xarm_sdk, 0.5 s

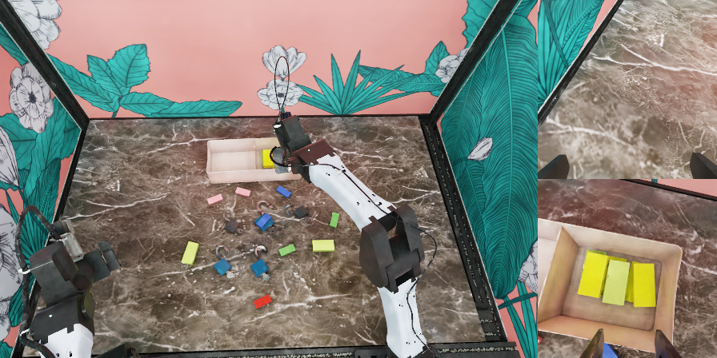R 520 -71 109, 58 8 -81, 18 -98 3, 39. L 247 411 138, 68 31 -67, 41 -91 0, 91. Camera -10 3 920, 49 -2 -87, -3 -100 0
right.set_servo_cartesian([519.8, -71.4, 109.5, 177.6, -35.7, 11.8])
right.set_gripper_position(363)
left.set_servo_cartesian([246.6, 411.3, 138.5, -179.7, -48.1, 23.8])
left.set_gripper_position(850)

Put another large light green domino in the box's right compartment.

right.set_servo_cartesian([459.4, -94.0, 127.8, 176.7, -36.5, 35.4])
right.set_gripper_position(436)
left.set_servo_cartesian([246.6, 411.2, 138.4, -179.6, -48.0, 23.7])
